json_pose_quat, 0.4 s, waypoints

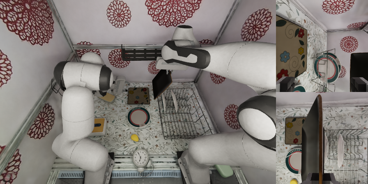R 450 -166 395, 0 6 -100, -2 -100 -6, 3. L 533 133 167, -2 -95 -31, 0 -31 95, 76. Camera -136 47 897, 64 0 -76, -2 -100 -1
{"right": {"position": [0.450, -0.166, 0.395], "rotation": [0.032, -0.999, 0.009, 0.003], "gripper": 0.003}, "left": {"position": [0.533, 0.133, 0.167], "rotation": [0.586, 0.810, -0.004, -0.008], "gripper": 0.076}}

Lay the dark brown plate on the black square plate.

{"right": {"position": [0.482, -0.122, 0.390], "rotation": [0.189, -0.982, 0.006, 0.000], "gripper": 0.000}, "left": {"position": [0.516, 0.125, 0.213], "rotation": [0.699, 0.715, -0.004, -0.007]}}
